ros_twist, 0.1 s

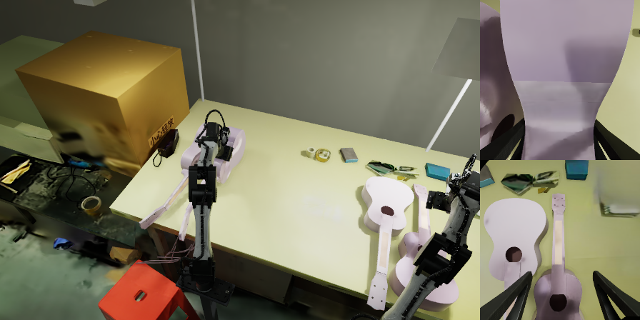R 526 -461 202, 54 -6 -84, -3 -100 5, 88. L 552 453 142, 62 -3 -79, -3 -100 2, 67. Camera -387 12 1136, 66 25 -71, 36 -93 0

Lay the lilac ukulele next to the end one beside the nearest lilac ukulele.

right_twist: {linear: {x: 0.000, y: 0.000, z: 0.000}, angular: {x: 0.00, y: 0.00, z: 0.00}}
right_gripper: {position: 0.088}
left_twist: {linear: {x: -0.076, y: -0.089, z: 0.357}, angular: {x: 0.75, y: -0.41, z: -0.54}}
left_gripper: {position: 0.027}
